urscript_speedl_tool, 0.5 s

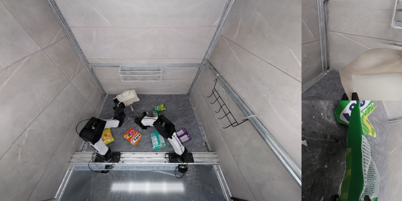R 38 850 457, 59 49 64, 54 -83 13, 26. L -329 679 563, -43 -6 90, 90 -6 43, 3. Camera 906, 0 77 64, 100 0 0

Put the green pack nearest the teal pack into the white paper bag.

speedl(in_tool([-0.016, 0.093, -0.043, 0.01, 0.00, 0.00]), a=5) # right
rq_move(255) # right
speedl(in_tool([0.000, 0.000, 0.000, 0.00, 0.00, 0.00]), a=5) # left
rq_move(255) # left
